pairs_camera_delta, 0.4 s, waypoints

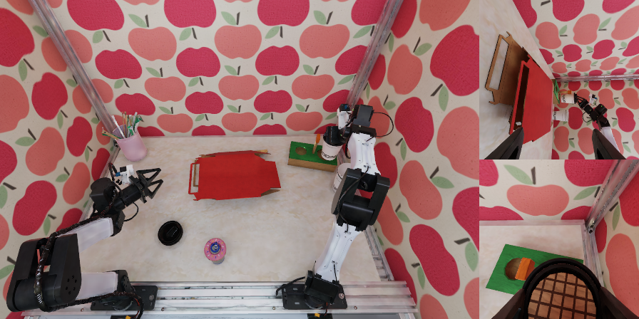R 395 -103 938, 3 -13 99, 100 0 -3, 71. L -296 63 834, 66 -50 56, 15 -64 -75, 64. Camera 861, -2 -65 -76

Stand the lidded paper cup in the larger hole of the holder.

R: position x=+0 y=+3 z=+14 rotation rx=+0.0 ry=-0.4 rz=+0.3 grip=-6 | L: position x=+0 y=+0 z=+0 rotation rx=+0.0 ry=+0.0 rz=+0.1 grip=-1
